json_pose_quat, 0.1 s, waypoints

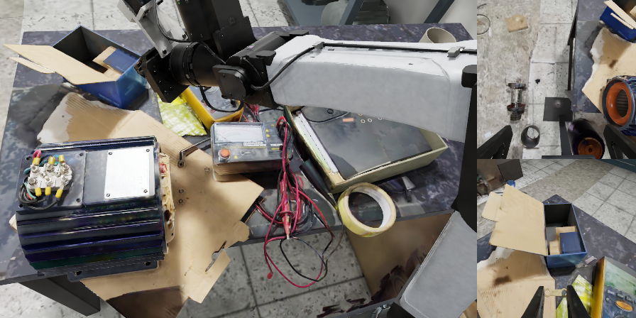R 456 -7 158, 65 52 -55, 65 -76 3, 24. L 278 342 303, 47 -1 -89, -1 -100 0, 95. Camera 37 7 555, 47 -24 -85, -26 -96 13
{"right": {"position": [0.456, -0.007, 0.158], "rotation": [0.150, -0.825, -0.310, -0.448], "gripper": 0.024}, "left": {"position": [0.278, 0.342, 0.303], "rotation": [0.002, 0.971, -0.004, 0.240], "gripper": 0.095}}

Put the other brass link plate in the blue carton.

{"right": {"position": [0.519, 0.035, 0.152], "rotation": [0.155, -0.843, -0.331, -0.396], "gripper": 0.019}, "left": {"position": [0.278, 0.342, 0.304], "rotation": [0.003, 0.971, -0.004, 0.240]}}
